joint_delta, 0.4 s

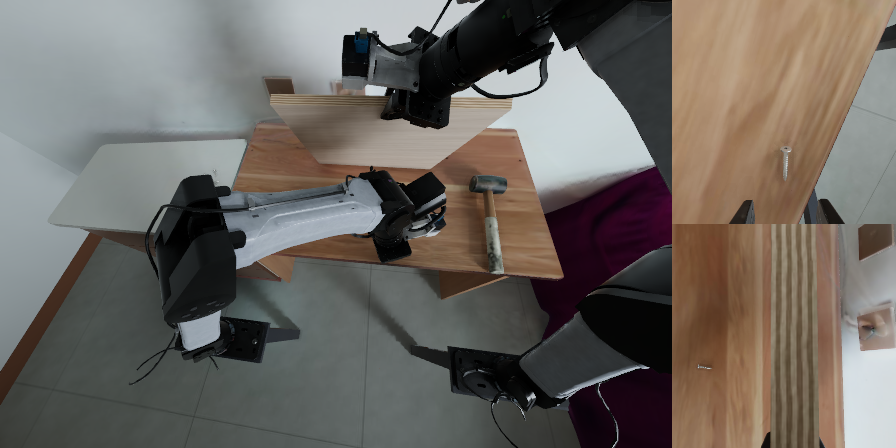R joints 34 111 135 -76 -10 -59, 367 -24 328, 40 48 -78, 89 -1 45, 17. L joints -56 121 95 -53 3 13, 239 -69 50, 6 -18 -98, -94 -33 0, 34. Camera 46 5 570, 43 11 -90, 12 -99 -7

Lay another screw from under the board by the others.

R502498496502499498485 L500527458561503517501
